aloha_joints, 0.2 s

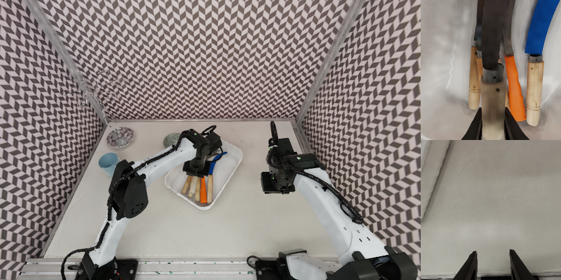R joints 8 73 63 -67 0 9, 247 -270 162, 20 3 -98, 0 -100 -3, 34. L joints -44 133 121 -79 -8 -34, 339 13 89, 8 12 -99, -17 -98 -13, 24. Camera -41 -58 798, 63 1 -78, 0 -100 -1
[-0.767, 2.323, 2.112, -1.379, -0.145, -0.598, 0.25, 0.141, 1.279, 1.100, -1.173, 0.001, 0.149, 0.36]

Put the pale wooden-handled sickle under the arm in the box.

[-0.767, 2.341, 2.067, -1.323, -0.145, -0.598, 0.00, 0.141, 1.279, 1.100, -1.173, 0.001, 0.149, 0.35]
